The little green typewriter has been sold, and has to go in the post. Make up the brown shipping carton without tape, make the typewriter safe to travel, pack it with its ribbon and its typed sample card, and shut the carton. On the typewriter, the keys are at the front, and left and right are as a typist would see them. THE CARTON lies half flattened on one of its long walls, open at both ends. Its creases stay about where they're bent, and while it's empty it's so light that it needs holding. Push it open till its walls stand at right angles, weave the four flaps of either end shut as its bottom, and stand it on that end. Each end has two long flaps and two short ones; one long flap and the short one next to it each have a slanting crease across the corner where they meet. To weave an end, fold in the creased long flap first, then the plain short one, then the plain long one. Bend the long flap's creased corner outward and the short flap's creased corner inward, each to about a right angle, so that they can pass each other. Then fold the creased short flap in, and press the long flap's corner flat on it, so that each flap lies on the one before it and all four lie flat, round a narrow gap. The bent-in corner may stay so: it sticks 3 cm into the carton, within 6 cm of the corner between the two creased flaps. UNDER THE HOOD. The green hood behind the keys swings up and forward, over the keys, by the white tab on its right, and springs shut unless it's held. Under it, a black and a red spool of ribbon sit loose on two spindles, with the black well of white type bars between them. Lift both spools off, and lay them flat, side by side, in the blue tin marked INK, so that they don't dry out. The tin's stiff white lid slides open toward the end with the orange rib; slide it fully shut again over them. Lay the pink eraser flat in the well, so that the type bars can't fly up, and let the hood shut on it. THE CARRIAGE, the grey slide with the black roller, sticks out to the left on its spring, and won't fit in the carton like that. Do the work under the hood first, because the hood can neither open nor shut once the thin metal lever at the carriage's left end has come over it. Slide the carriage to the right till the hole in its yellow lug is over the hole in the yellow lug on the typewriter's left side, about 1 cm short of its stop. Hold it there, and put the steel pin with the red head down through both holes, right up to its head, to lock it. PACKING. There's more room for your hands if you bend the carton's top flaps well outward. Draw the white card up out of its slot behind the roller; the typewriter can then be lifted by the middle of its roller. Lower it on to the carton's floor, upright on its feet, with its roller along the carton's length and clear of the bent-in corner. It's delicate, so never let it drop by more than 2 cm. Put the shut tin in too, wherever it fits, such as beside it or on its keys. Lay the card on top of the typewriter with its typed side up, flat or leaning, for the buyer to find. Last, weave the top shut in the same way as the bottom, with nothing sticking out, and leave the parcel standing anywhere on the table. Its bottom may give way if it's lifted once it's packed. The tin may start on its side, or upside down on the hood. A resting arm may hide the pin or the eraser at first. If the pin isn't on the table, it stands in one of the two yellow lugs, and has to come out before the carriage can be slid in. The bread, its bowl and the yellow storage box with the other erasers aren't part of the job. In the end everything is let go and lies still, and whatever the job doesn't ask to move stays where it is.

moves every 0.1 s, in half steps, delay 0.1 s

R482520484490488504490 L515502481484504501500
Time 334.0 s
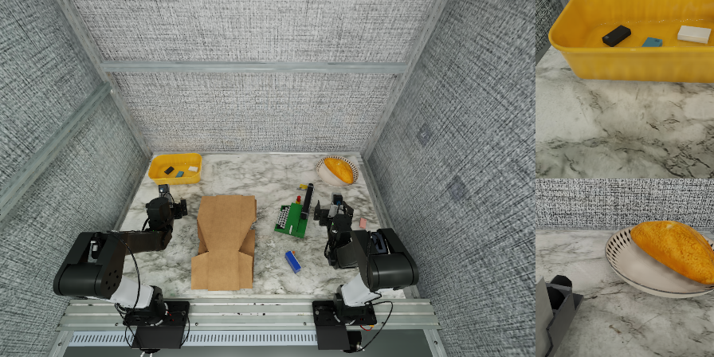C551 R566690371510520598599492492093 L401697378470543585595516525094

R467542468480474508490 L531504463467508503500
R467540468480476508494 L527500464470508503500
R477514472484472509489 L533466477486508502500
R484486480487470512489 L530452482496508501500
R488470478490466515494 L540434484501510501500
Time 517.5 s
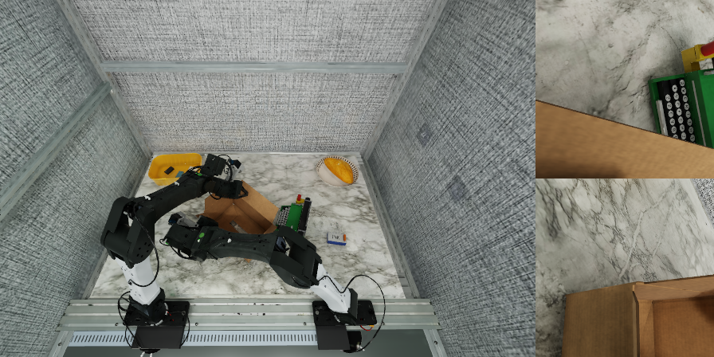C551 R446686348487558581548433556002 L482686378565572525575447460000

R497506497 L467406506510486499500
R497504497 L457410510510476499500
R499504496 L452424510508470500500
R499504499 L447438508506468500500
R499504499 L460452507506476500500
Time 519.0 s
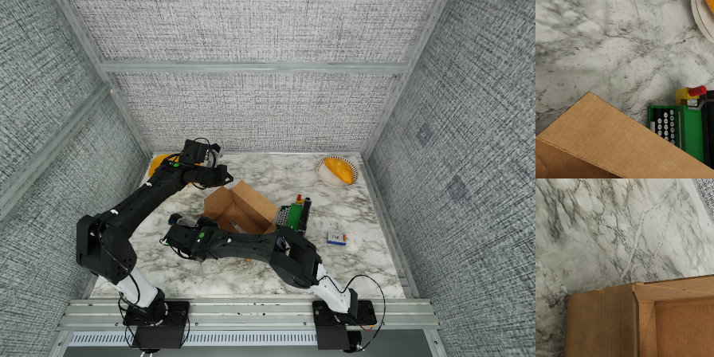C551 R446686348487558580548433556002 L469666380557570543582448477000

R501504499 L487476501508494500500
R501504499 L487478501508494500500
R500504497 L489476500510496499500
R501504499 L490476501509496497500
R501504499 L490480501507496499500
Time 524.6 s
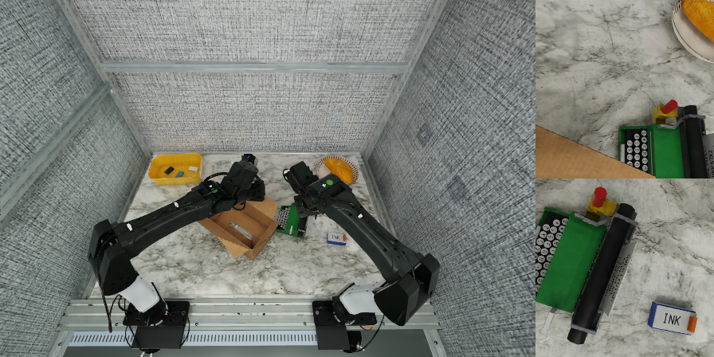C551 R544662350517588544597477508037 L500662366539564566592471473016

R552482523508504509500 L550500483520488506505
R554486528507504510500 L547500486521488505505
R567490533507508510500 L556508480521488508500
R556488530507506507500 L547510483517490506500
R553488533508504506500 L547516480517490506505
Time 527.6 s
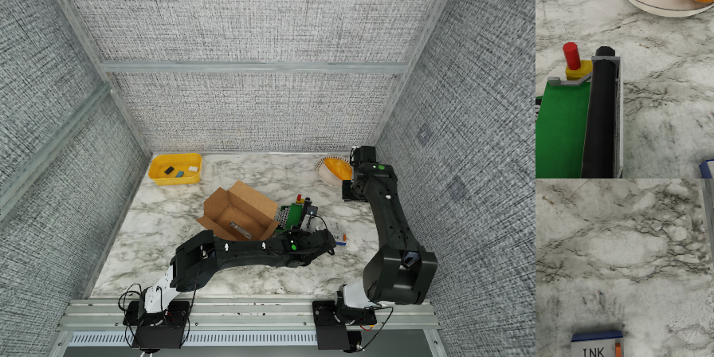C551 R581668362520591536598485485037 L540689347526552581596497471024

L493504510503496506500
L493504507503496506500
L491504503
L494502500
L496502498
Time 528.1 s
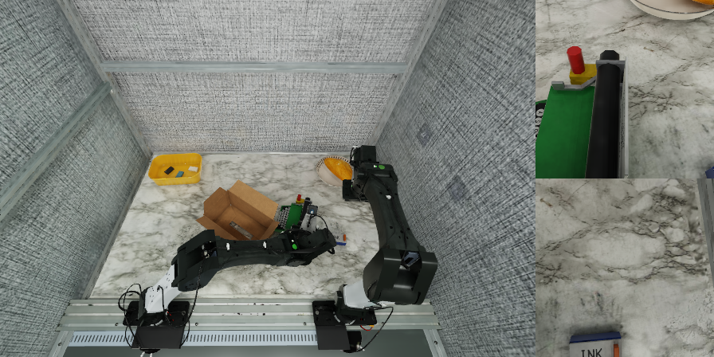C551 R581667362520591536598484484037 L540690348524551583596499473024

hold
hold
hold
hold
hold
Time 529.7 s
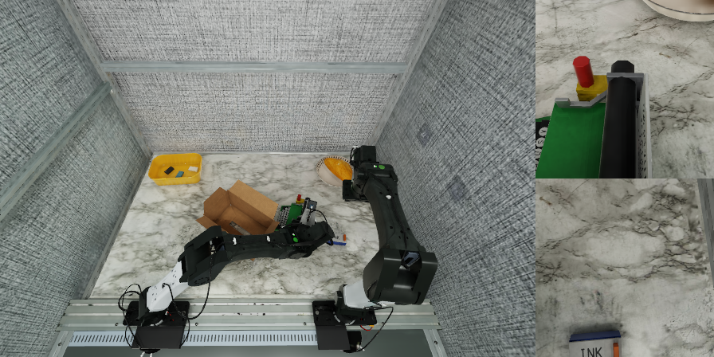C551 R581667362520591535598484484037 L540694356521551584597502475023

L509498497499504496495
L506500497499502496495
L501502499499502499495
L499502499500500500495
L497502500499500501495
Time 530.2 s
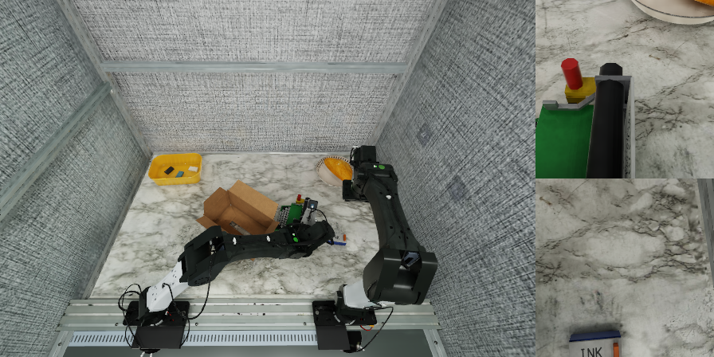C551 R581667362520591535598484484037 L542694356524551583596499473014

L496502498500500503495
L494502500500500503495
L496502498500500503495
L494502500500500503495
L496502498
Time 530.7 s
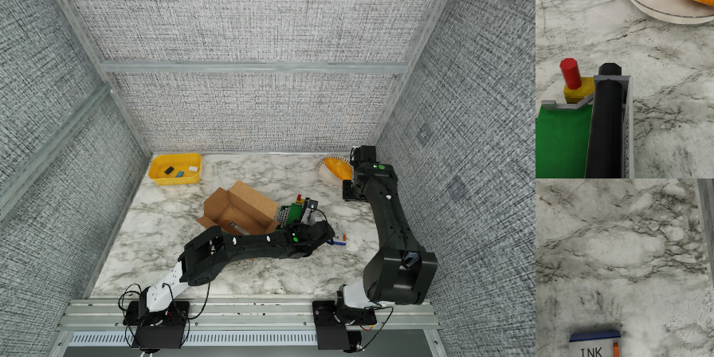C551 R581667362520591535598484484037 L542694356523551583596500473002

L497502500
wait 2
L496498498
L492492497498500504500
L492484497
L492476497499500501500
L492470497
L492464497498500504500
L496448498499500501500
L497432500501498499500
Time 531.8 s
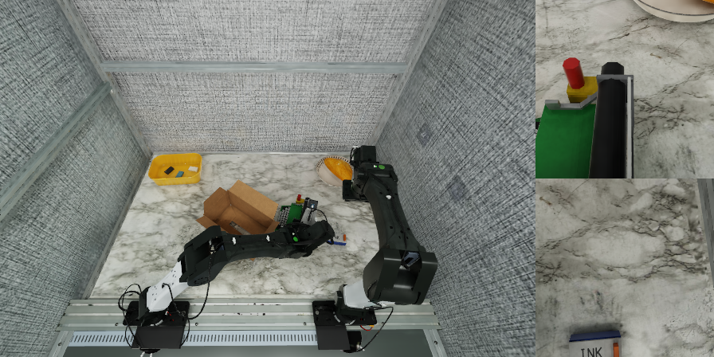C551 R581667362520591535598484484037 L541693356523552582596501473002

L499436501
L499442501503498494500
L499450501503498494500
L499450501503498494500
L499450501504498493500
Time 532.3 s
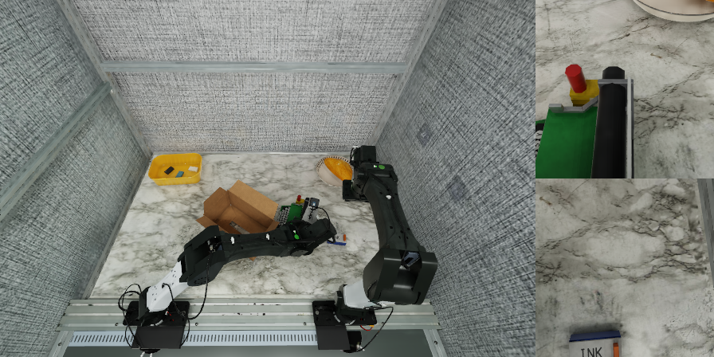C551 R581667362520591535598484484037 L541691356522553582596503472002

L499450501504498493500
L499454501504498493500
L500460503503498494500
L500472503503498494500
L500490503
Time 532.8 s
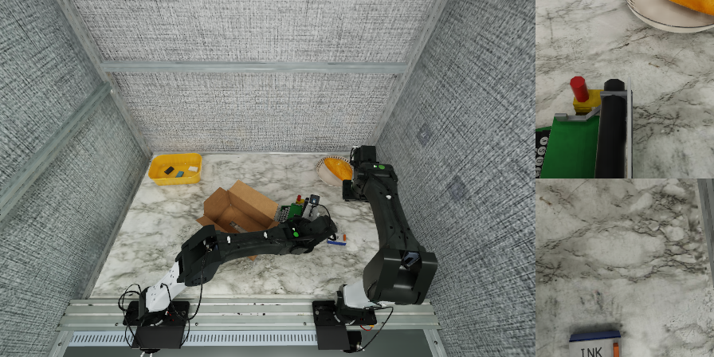C551 R581667362520591535598484484037 L541685356523552582596500472002

L499506501
L501512501
L501512501
L501512501
L501512501
L500512500
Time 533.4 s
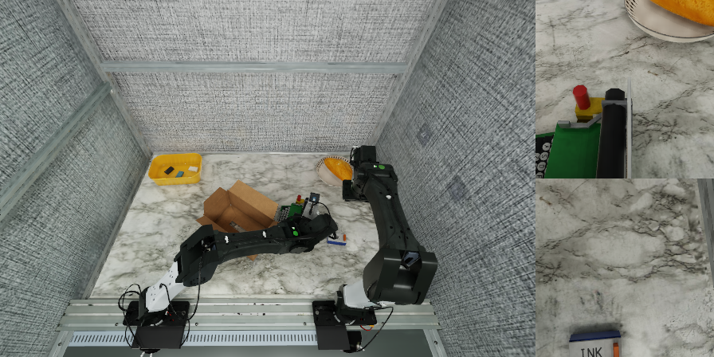C551 R581667362520591535598484484037 L541684356523551583596500473002

L500512500
L500510500
L500506500
L500506500
L494500500497500506500
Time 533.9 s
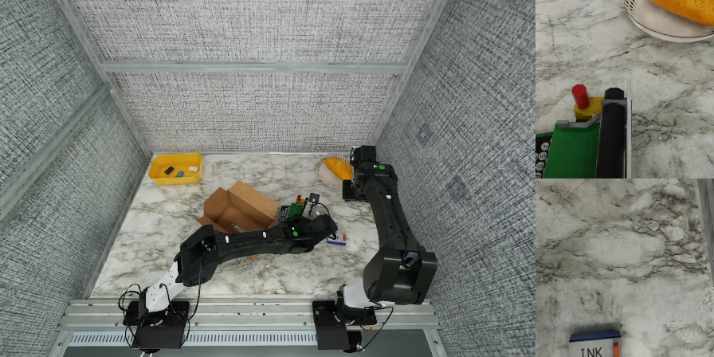C551 R581667362520591535598484484037 L541684356523551583596500473002

L489494500495502510500
L486478511494504511500
L484458524493508510500
L475450540490512510500
L456452558485514514500
L459458547486514511500
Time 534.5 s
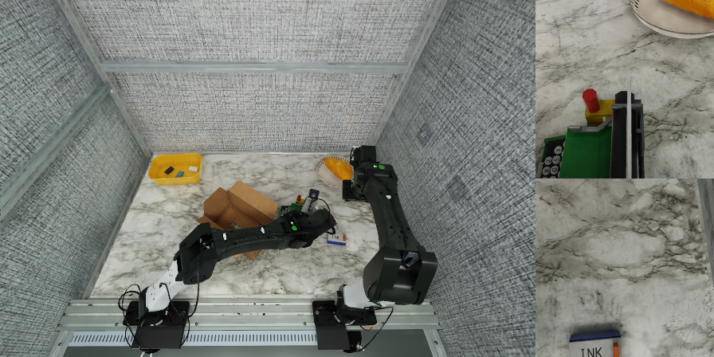C551 R581667362520591535598484484037 L537683361521556580596506471002

R487506498504506502500 L455456543487514510500
R475510496506514503500 L454458535486516508500
R465514495507518502500 L448462535484518509500
R447528490504518502500 L441464534483518508500
R438538487501516501500 L432466539483516508500
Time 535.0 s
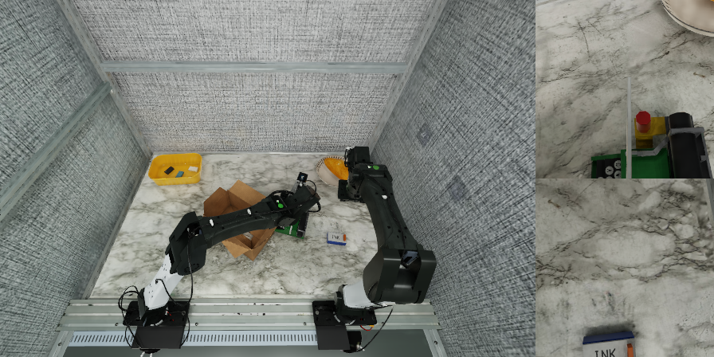C551 R575670362520591535597486479037 L526678372520563575594509468002

R434544485499514501500 L430470536483516508500
R455532487500514500500 L451476518487516507500
R455532487500514500500 L450478511486518505500
R449538487500514500500 L442476511486518505500
R433550484497512500500 L430470516483518505500
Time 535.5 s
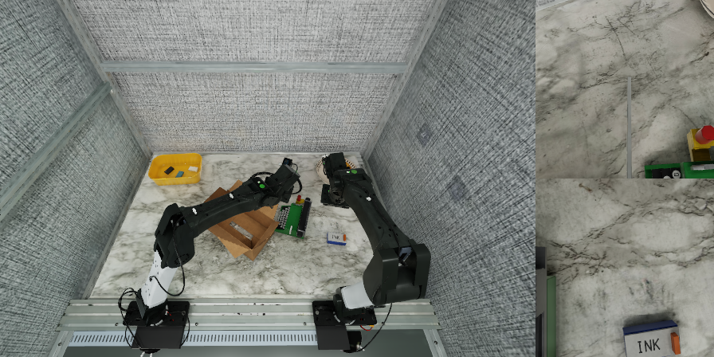C551 R562675361520592534596489475037 L514676380519569570593511464002

R455542487497510500500 L449470510489516502500
R456540489497512500500 L445468508489516500500
R452540487497512500500 L442470503489518500500
R438548484496512498500 L431470502486520500500
R454540483496508498500 L450470500490518498500
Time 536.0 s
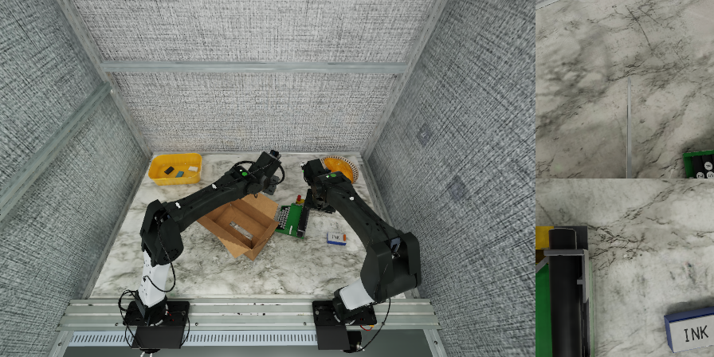C551 R548682360518593532596491473037 L500672386521574564591510459002

R466538485497508497500 L445470500490516498500
R471534486499506496500 L442472494489518497500
R462540486496502496500 L430474489487522498500
R471548489493500493500 L420468488487522495500
R490550493493500493500 L416464486490522493500
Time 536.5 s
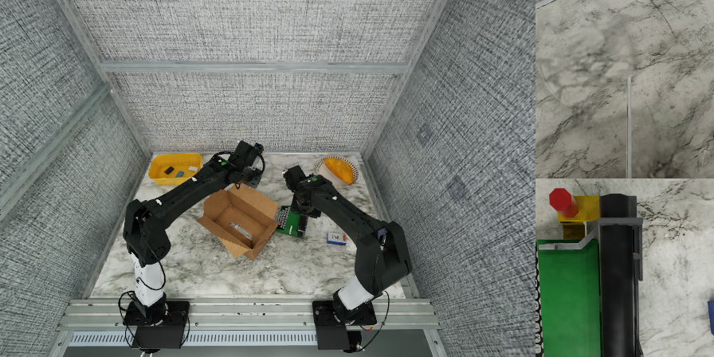C551 R538687358517594531596492473037 L485669389523577560589508455002

R506550495493500493500 L423464479492524491500
R507536493496500493500 L430466470492526491500
R504522496497500494500 L432468465493526490500
R503512494 L433468461495526489500
R504510493 L433468456496526487500
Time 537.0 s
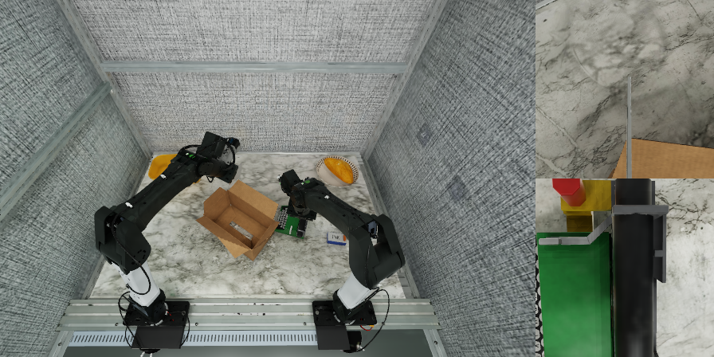C551 R538692359518594529596491472037 L466664388528578556587504450002

R506508492 L435466451498526486500
R506508492 L438468449499528484500
R506508492 L467474457499524487500
R506508492 L472474452500524486500
R506508492 L468472448503526483500
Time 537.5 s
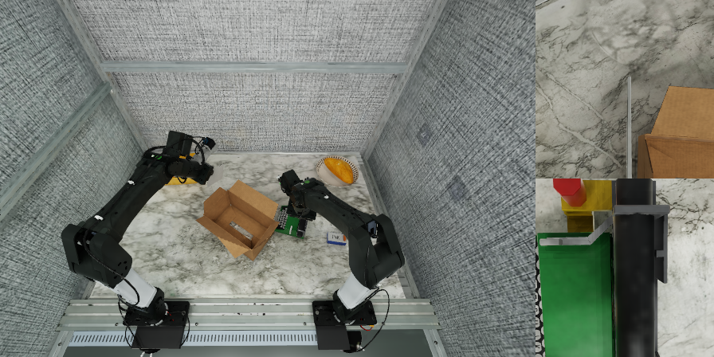C551 R538692359518594529596490472037 L451659383535576554584500445002

R507508493 L454470436505526482500
R507508493 L465468451505522485500
R504506496 L475464447510524485500
L478468439512526483500
L465472425512526481500
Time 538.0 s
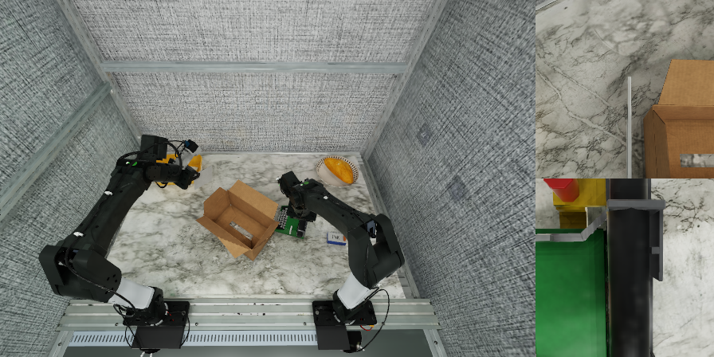C551 R538693358520594528595488472037 L440657375543572554580497439002

L475468444512520483500
L486466439516524482500
L488472432519526479500
L481474422520526478500
L488468437519522482500
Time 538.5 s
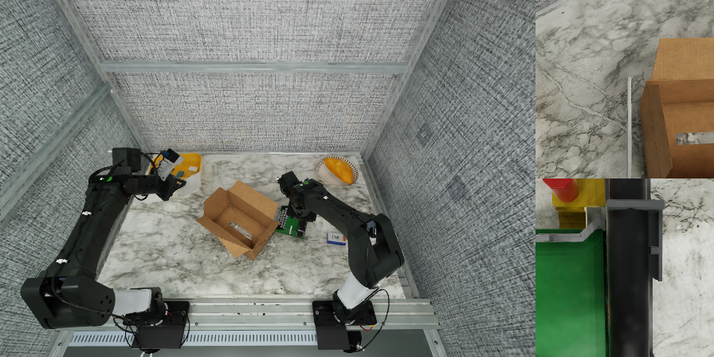C551 R538693358520594528595488472037 L429654364550564558578497437002

L499470446519520485500
L500484453515516486500
L497494453510510488500
L494488459509508489500
L502484465509510489500
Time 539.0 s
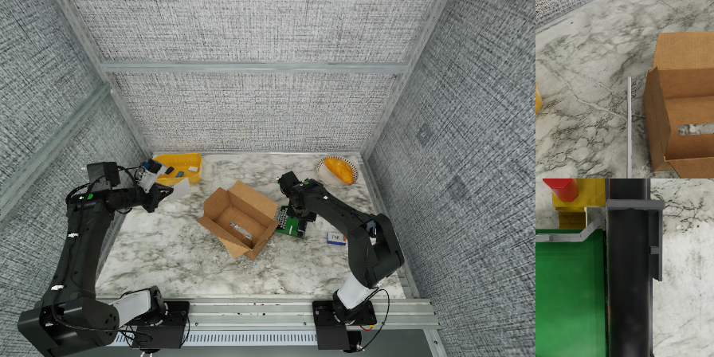C551 R538693358520594528595488472037 L423652357551558564577501437002

L505486470507510487500
L506492472505510487500
L508492473505510487500
L508488473506508489500
L509488472506508489500
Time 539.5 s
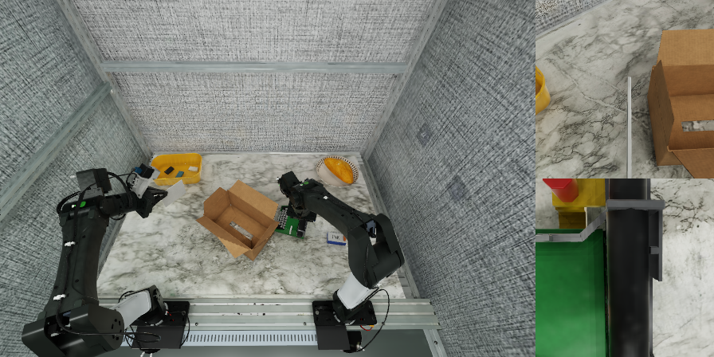C551 R538693358520594528595488472037 L420652355551555566578502438002

L512488475506510489500
L518488481505510490500
L519490485503512489500
L520488486502512490500
L520488486502512490500
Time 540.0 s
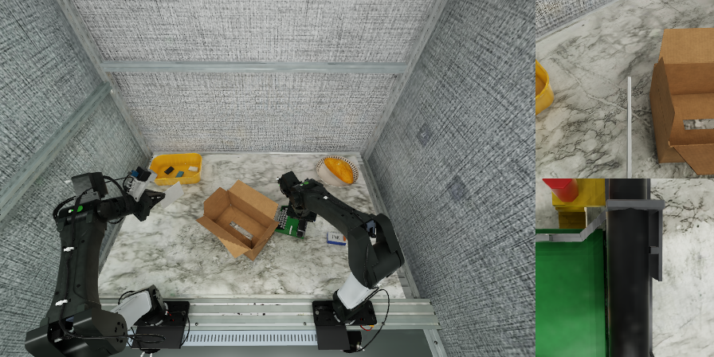C551 R538693358520594528595488472037 L419652353550554567579503438002

L519488488502510490500
L516488491502508490500
L513488493503506492500
L507490496503504494500
L504494499
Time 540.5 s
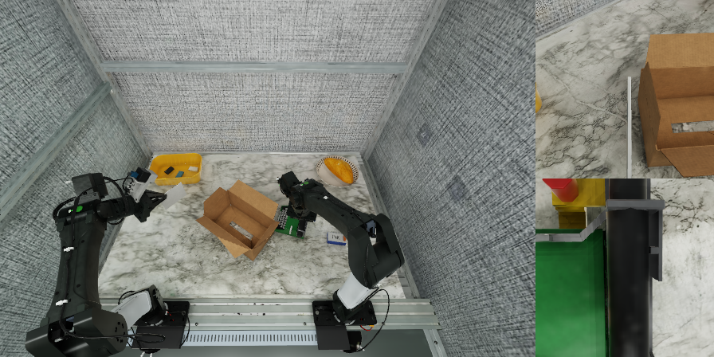C551 R538693358520594528595488472037 L421651352556552565576500435002

L501496499
hold
hold
hold
hold
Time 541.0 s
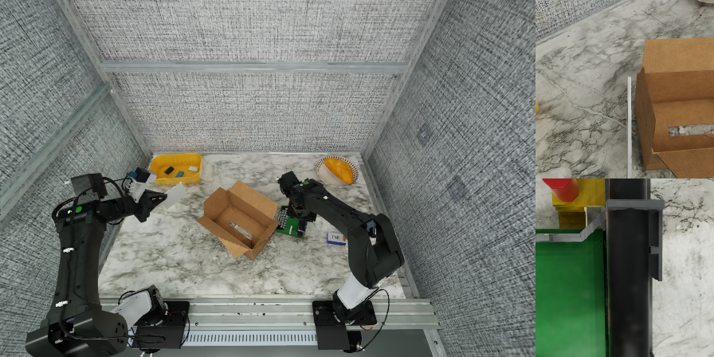C551 R538693358520594528595488472037 L422650351556551565576500435002

hold
R498510510504500502500
R495520521507500504500
R499532523507500504500
R501534524506500503500
R502530520
R501518518
